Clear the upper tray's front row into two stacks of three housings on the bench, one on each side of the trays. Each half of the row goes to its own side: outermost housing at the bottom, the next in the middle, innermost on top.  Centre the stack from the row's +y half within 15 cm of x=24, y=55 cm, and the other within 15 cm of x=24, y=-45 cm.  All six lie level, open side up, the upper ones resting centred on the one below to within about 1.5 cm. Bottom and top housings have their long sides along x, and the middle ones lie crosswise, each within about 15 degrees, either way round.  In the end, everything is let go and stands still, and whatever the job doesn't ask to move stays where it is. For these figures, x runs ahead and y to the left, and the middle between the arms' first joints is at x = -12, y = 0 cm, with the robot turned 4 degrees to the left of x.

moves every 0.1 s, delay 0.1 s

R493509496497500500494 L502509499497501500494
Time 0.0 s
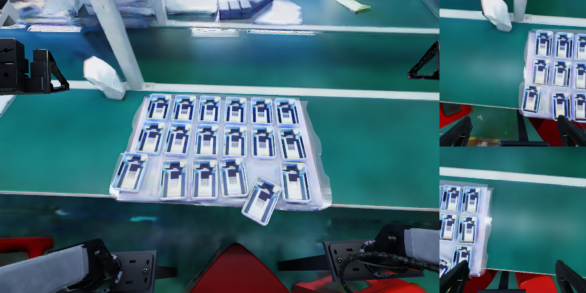C559 R598566330497588548600501505093 L421566319496588548600502506093

R486519492494501500494 L503519498494502500494
R481526488492502500491 L504527496492502500491
R480526486492503500493 L505529496491503501493
R482524485493505500490 L505527496492503501490
R483523486494505499494 L505526496493503501493
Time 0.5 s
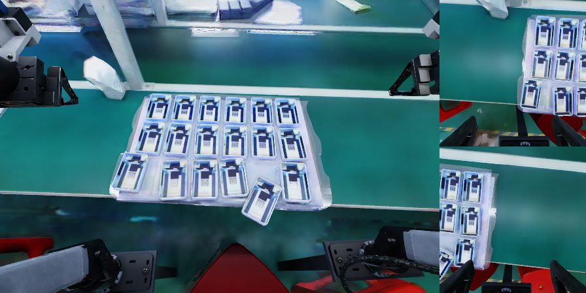C559 R591576327496592538600502506079 L423576318498592539600501503079

R483524486493505499491 L504526496492503501491
R483524487493506499494 L504526496492503501494
R484525487493506499491 L504526496492503501491
R484525486493506500494 L504529496491503501493
R484525486493506500490 L504530496491504501490
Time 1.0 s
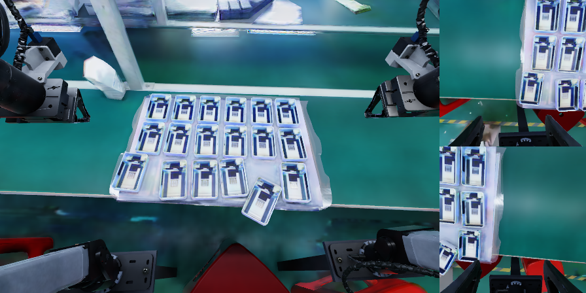C559 R583588322497596526600502504065 L425586316499596529600501500064

R483524486493506499493 L505530496490504501493
R483525486493506499491 L504529496490504501491
R483526486493506499494 L504529496490504501494
R484527486492506499491 L504530495490503501491
R483527486491505499493 L505530494490503501493
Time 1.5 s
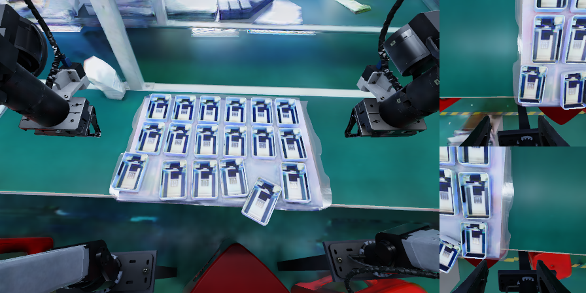C559 R574598316497599517600502502051 L427598315500599517600500496050

R483528487491505499490 L505530494490503501490
R482530486490505499494 L504529494490503501493
R482530486490505499491 L504530494490503501491
R481529485490505499494 L504530493490503501494
R487520489493505499500 L503520494492502501500
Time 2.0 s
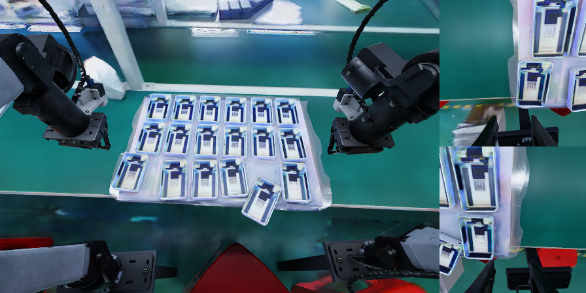C559 R567610312499600506600501500036 L429610314500600506600500491035

R488518489493505500494 L502518494493502501495
R489517489493504500494 L502517494494501501495
R489519488492503499500 L503519492494501501500
R492514489493502499500 L502514492494501500500
R494512490496502499500 L501512494496501500500
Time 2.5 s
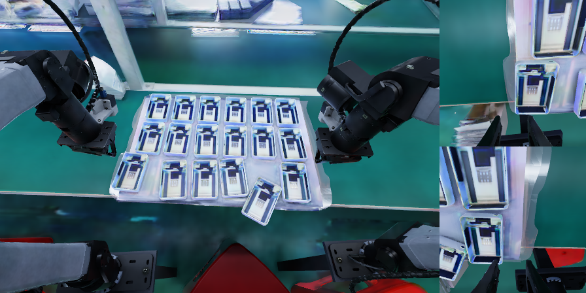C559 R562616310499600500600501497031 L430616314500600501599500489030

R495510490497502499500 L501510495497500500500
R495510490497502499500 L502511493496500500500
R496509491497502499500 L502510493496500500500
R497509491497502499500 L502510493496500500500
R497510490497501498500 L502511492496500500500
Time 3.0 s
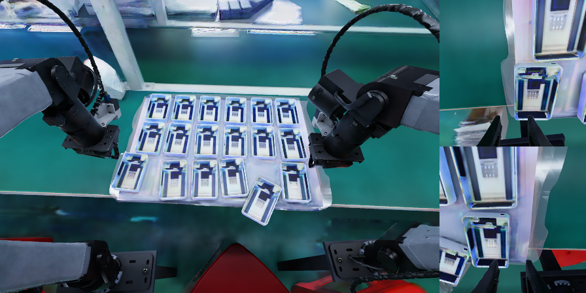C559 R559619308498600500600502496031 L430619314500600502599500489030

R497510490497501498500 L502511492496500500500
R498508492497501498500 L502508493496499500500
R501506493497501498500 L501505493496499500500
R502504493497501498500 L501504493496499500500
R503503493496501498500 L501503492496499500500
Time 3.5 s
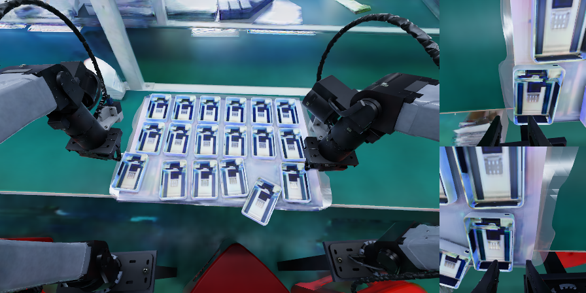C559 R558621308498600501600502496031 L431621314500600502599500488030

R503503492496501498500 L501503492496499500500
R503503492496501498500 L501503492496499500500
R503502493496501498500 L501503492496499500500
R503502493497500498500 L500502493496500500500
R502501495 L500501494497500500500
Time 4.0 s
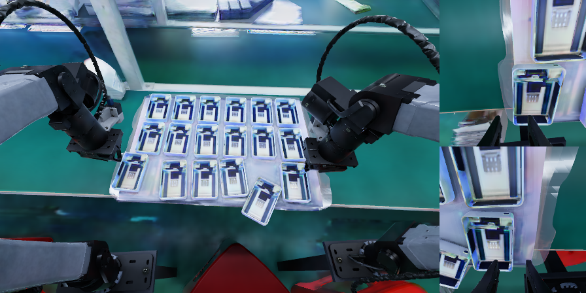C559 R558622307499600499600501495031 L431622313500600500599500489030

R502500497 L500500496
L500500498
hold
hold
hold
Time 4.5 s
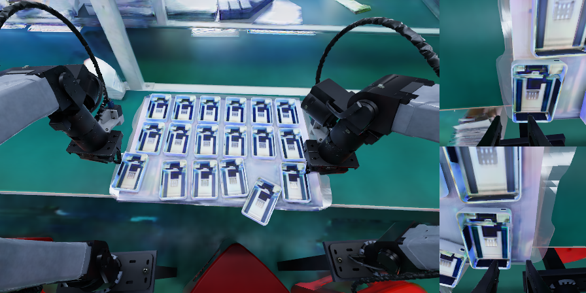C559 R558622306499600497600500495031 L431622312500600498599500489030

R499509499 L499508499
R498516498500501500500 L498515499
R497518498 L498517500
R495516502 L498515506
R494513505503501502500 L498513509504500501500
R494512505503501502500 L498511509504500501500
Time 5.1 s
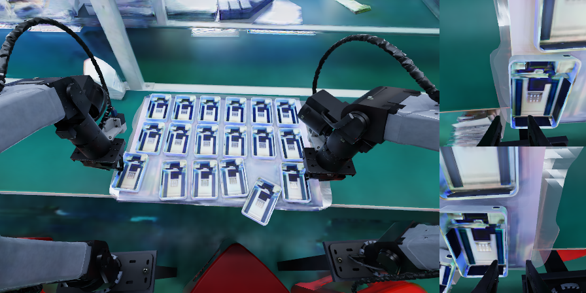C559 R559628303501600495600499494031 L431628309500600495599499489030

R494508505503501502500 L498507508504500501500
R494507505503501502500 L498506508504500500500
R495507506503501501500 L498507508503500500500
R496509505 L498509507
R496510505 L499510507
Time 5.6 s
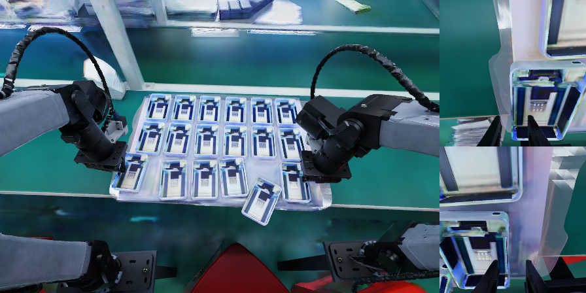C559 R558631303500600496600499493031 L431631310500600496599500489030

R497508505 L499507507
R497504505 L499504507503500500500
R497501505 L499501507503500500500
R497501505 L499501506503500500500
R497501504 L499500506
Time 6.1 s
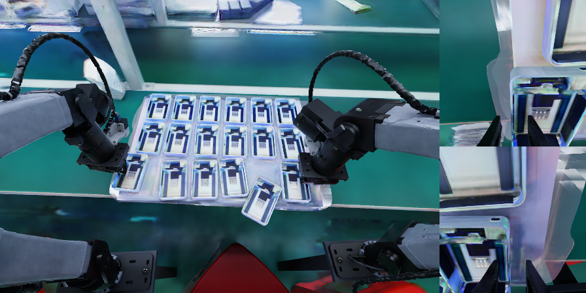C559 R558633304500600496600499493031 L431633310500600496599500489030

R498501504 L499500505
R499501503 L499500504
R500500502 L499500503
hold
hold
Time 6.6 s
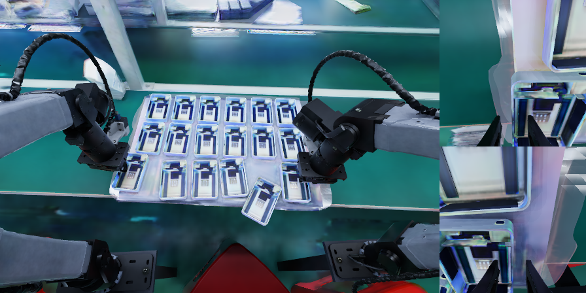C559 R558633304499600498600500493031 L431633311499600498599500489030

hold
hold
hold
R500500500500500500469 L499500500500500500470
R500500500500500500469 L500500500500500500470
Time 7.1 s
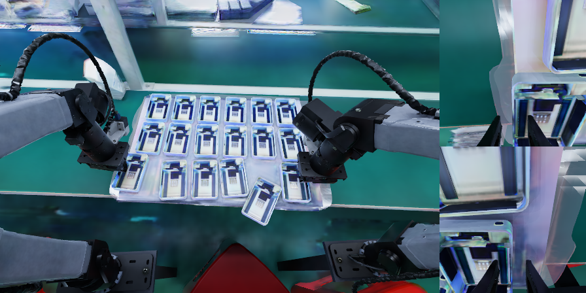C559 R558633305500600498600500493011 L431633311499600498599500489011

R500500500500500500489 L500500500500500500489
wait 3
R500488500 L500490500
R500476500 L500480500
R507468501 L496471500
R514464504 L493465502
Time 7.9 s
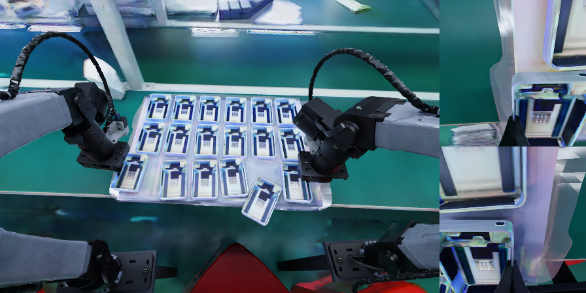C559 R558630305501600497600499493002 L430631311500600497599500489002

R526473503 L484471502
R535482503 L477479501
R538489504499497500499 L473487501
R538493504499495500499 L472491503500501500499
R538496504499494501499 L473493507
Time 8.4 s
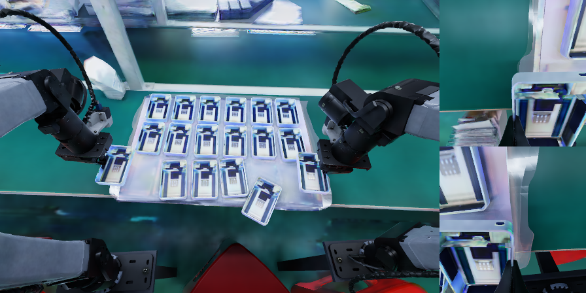C559 R570624308500600497599500489002 L421624312500600499600500493002

R537497504500493501499 L473496509
R536496506500493501499 L473496512
R534496507501493501499 L473495514500502500499
R533496510501493501499 L474495516
R533496512501493501499 L475495518
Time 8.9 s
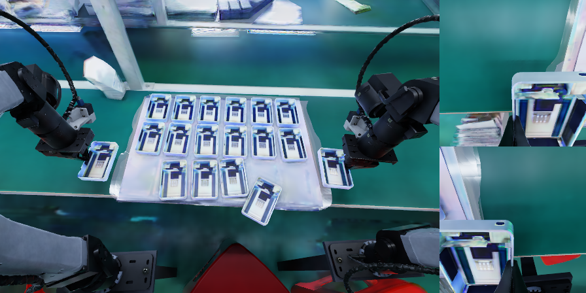C559 R585624311499600497599500489002 L410624316500600499600500494002

R532496517501493501499 L476496519500501500499
R531494522502493501499 L477496520
R530493526503493501499 L479497521
R530493528504493501499 L480498522
R529495529503494501499 L481503521499500500499
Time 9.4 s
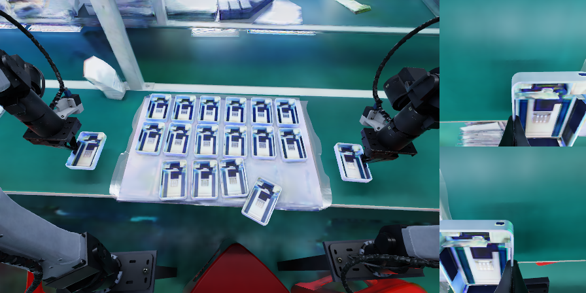C559 R598624317499600495600501491002 L400624324499600499600501494002

R529497529503494501499 L482507519
R527504527503495500499 L485515515
R526511525504495500499 L488519513
R519517520504496500499 L491520511501500500499
R514519517504496501499 L493517511
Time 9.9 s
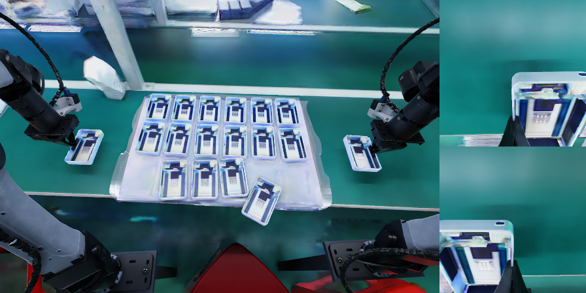C559 R607629324499600494600501494002 L395631329501600496600499495002

R509516514504497501499 L495514509
R506516509503497501499 L497515505
R504515505502498501499 L499515503
R503513503 L499515502
R502509503 L499510502
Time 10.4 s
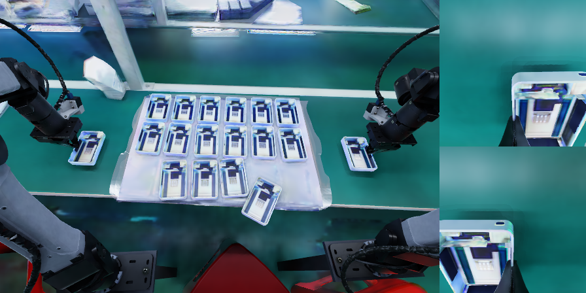C559 R609635327499600496600501496002 L394635330500600498600500495002

R502507503 L499509502
R502508502 L500509502
R502509501 L500511501
R501511500 L500512501
R501509501 L500511501
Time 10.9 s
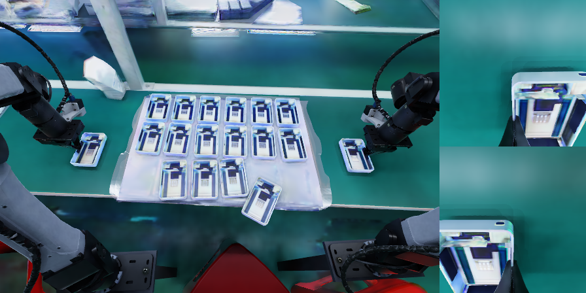C559 R609638327499600496600500496002 L394638331499600499600500495002

R502506501 L500508501
R502503501 L500506501
R502501501 L500504501
L501504501
L501504500
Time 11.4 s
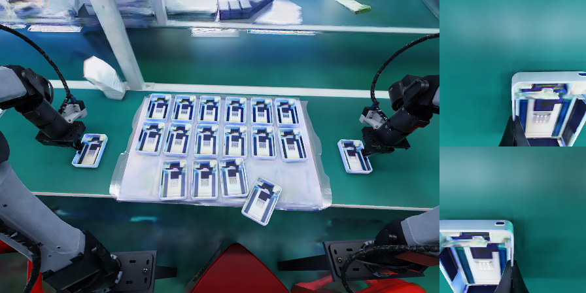C559 R609639328500600497600500496002 L394639331499600499600501495002

L501504500
L501503500
L501503500
R498501500 L501503500
R498501500 L501503500
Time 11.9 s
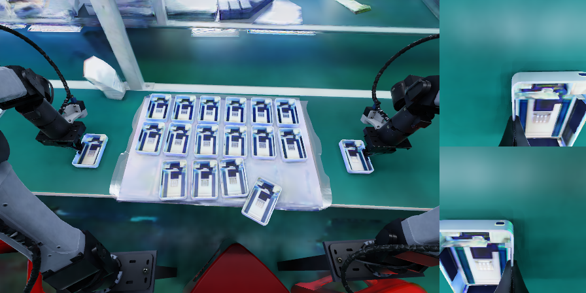C559 R610639328500600497600500497002 L394639331499600499600501495002

R498501499 L500503500
R498501499 L500502500
R498501499 L501502500
R498501499 L501502500
R498501499 L500502500
R498501499 L500502500
R498501499 L501502500
R498489499500500501514 L500492500499499500514
R498477499500500501514 L500482500499499500514
R494467497500500500511 L503472499500499500511
R492458499 L505460499
R484458497504503497500 L513459496
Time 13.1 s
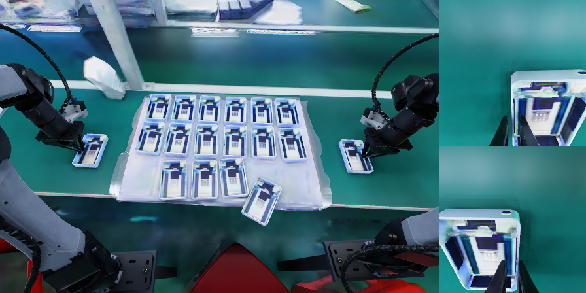C559 R609636326497600494600503497014 L394638330501600496600499495014

R476464492503505497500 L521458493503499502500
R471473487502507498500 L527460491504498502500
R470480483501509498500 L533466489503498502500
R470484481500511498500 L534473485502497501500
R470484482501511498500 L533477485501496501500
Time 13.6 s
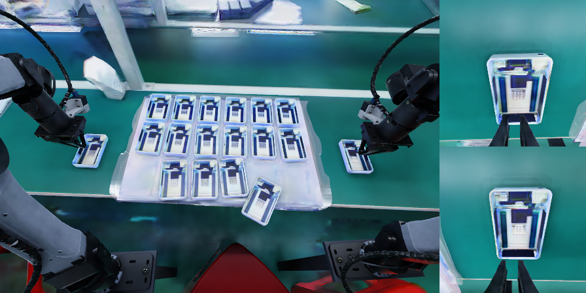C559 R597628321497600496600502494014 L402630328501600496600499494014

R470484484501512498505 L531478485502495501505
R471485484502512498505 L531477486503495501505
R471487484502512498500 L531477486503495501500
R471489483502512498500 L532478486503495501500
R471490484502513498500 L532480487503495501500
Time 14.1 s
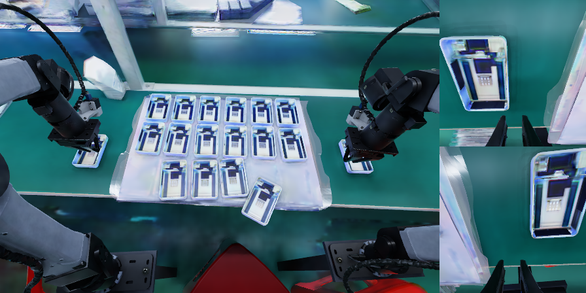C559 R583625315498600496599502486019 L414628323501600495600499496019

R471491484502513498500 L532482485503495501500
R471491485502513498500 L531483485503495501500
R472491485503513498500 L531484485503494501500
R472492485503513498505 L531484486504494501505
R472492485503514498505 L531485485503494501505
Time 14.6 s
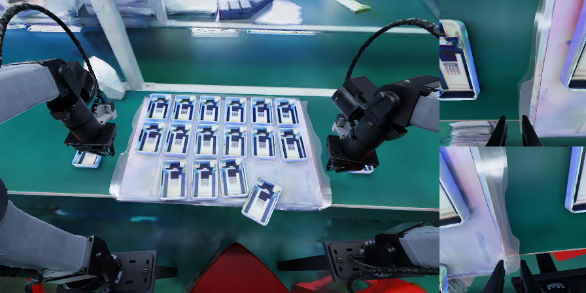C559 R570625308498600495598501479021 L426626319500600495600500497021

R472492486503514498500 L530486485503494501500
R472492486503514499500 L529487485503494501500
R472492487504514499500 L529487484503494500500
R471492487504514499500 L529487484503494500500
R470492489504514499500 L529487485504494500500
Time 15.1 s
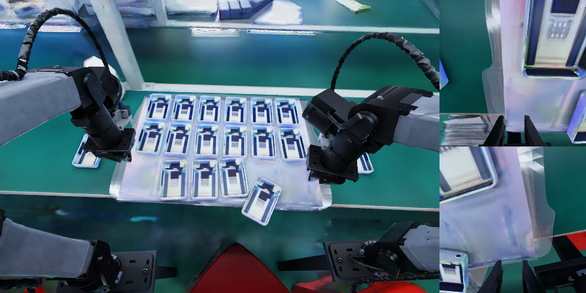C559 R557625300499600494596500470023 L438626314499600495600500499023

R469492491504514499500 L529488484504494500500
R467492493504514499505 L529488484503493500505
R465490494505513500505 L529488485503493500505
R467490495506513501500 L526488486503493500500
R470490497506512501500 L522489486503494500500
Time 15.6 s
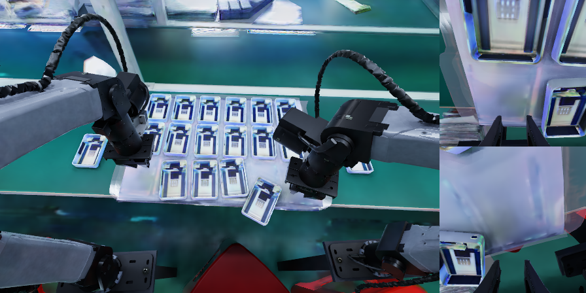C559 R545625292501600493592496462028 L451626310499600495600501500028

R474490500506511501500 L517488487503494500500
R481490504505509501500 L510488490503494500500
R484490504506507502500 L508488491503495500500
R486490504505505502500 L507489492503496500500
R485491503505504501500 L508489491503497500500
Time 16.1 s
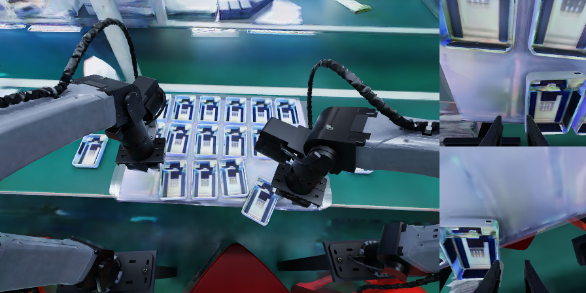C559 R540625289501600493589496455028 L456626308499600495600501504028

R484491504505503501500 L508489491503497500500
R485491504505503501500 L506489492503497500500
R486490504505503502500 L506489492503497500500
R486490504506503502500 L506489492503498500500
R488490505506503502500 L504489493503498500500
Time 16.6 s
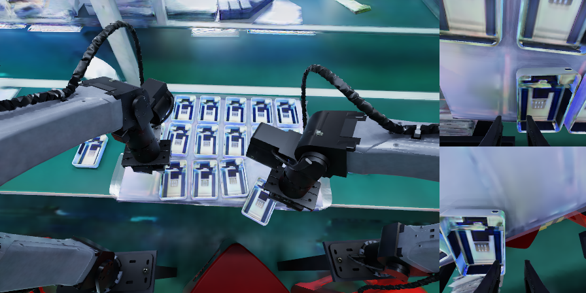C559 R536625288501600493589496454028 L460626306499600495600501504028

R490491506505502502500 L502489494503498500500
R493491508505502501500 L500489495503498500500
R493491508505502501500 L499489495503498500500
R493490508505502501500 L499489495503498500500
R494490508505502502500 L499489495503499500500
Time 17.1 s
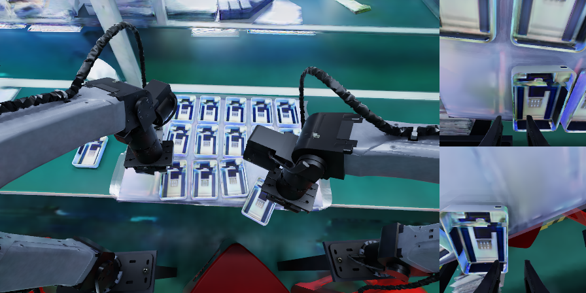C559 R535625288501600494588497453028 L460625306499600496600501505028

R496492507505501501500 L499490496503499500500
R500496504504501499500 L498494497
R501497503 L498498499
R501497502 L498501500
R502498501
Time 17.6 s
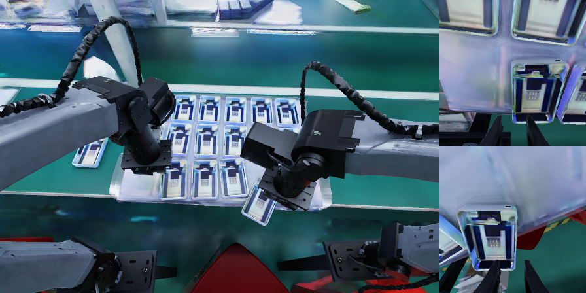C559 R533623289500600498588499452028 L460623305500600498600500506028

R502499500
hold
hold
hold
R503507500 L500508500
R505513500 L499515500
